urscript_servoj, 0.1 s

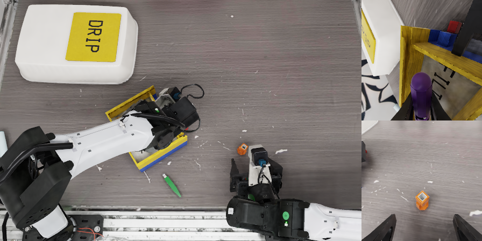R joints 81 58 11 -18 56 60, 158 -170 53, 86 10 -50, 13 -99 2, 78. L joints -53 104 67 -52 -44 -7, 281 124 76, 55 42 -72, -49 -54 -68, 23. Camera -8 -7 851, 33 1 -94, 0 -100 -2
servoj([1.4140, 1.0077, 0.1889, -0.3221, 0.9751, 1.0407]) # right
rq_move(43) # right
servoj([-0.9181, 1.8199, 1.1619, -0.9135, -0.7606, -0.1253]) # left
rq_move(191) # left

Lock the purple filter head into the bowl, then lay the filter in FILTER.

rq_move(41) # right
servoj([-0.9179, 1.8178, 1.1654, -0.8917, -0.7645, -0.1365]) # left
rq_move(255) # left
